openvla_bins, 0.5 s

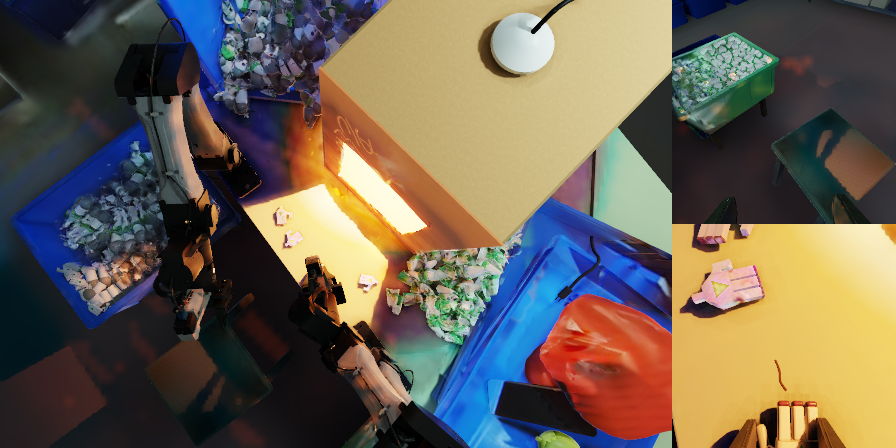R -44 120 954, -16 -62 76, 97 -25 0, 34. L -260 207 788, 3 93 37, -100 4 1, 54. Camera 974, 0 -7 -100

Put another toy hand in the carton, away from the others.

135 115 99 129 130 147 80 128 128 128 128 128 128 153
